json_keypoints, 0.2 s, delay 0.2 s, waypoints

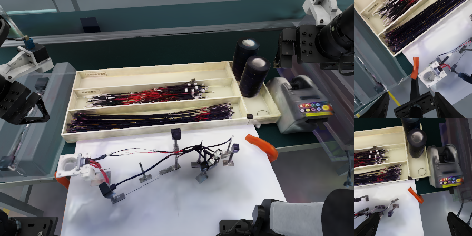R 275 -359 318, 49 -1 -87, -3 -100 0, 95. L 206 204 246, 25 -12 -96, -49 -87 -2, 63. Camera -69 -106 596, 59 0 -81, 0 -100 0
{"right": {"points": [216.3, -357.4, 422.3, 277.0, -301.8, 317.8, 273.7, -416.3, 317.8]}, "left": {"points": [175.9, 217.5, 360.9, 185.7, 167.6, 244.6, 226.6, 239.8, 246.7]}}

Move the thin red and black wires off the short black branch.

{"left": {"points": [160.7, 170.6, 342.3, 166.7, 129.4, 224.3, 205.9, 187.7, 227.0]}}
